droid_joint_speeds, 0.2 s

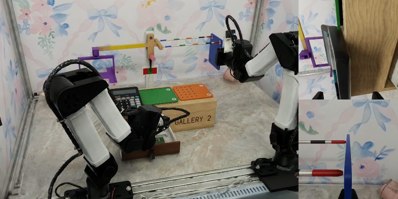R joints 6 96 47 50 5 0, 496 -274 253, 100 1 3, 1 -100 1, 5. L joints -66 72 7 46 -70 75, 234 166 132, 99 8 -14, -14 4 -99, 53. Camera -658 297 701, 85 -19 -49, -21 -98 0

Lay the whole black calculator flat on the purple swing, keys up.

[0.04, 0.02, -0.01, 0.03, 0.04, 0.00, 1.00, 0.25, 0.46, -0.01, 0.76, 0.23, 0.26, 0.41]
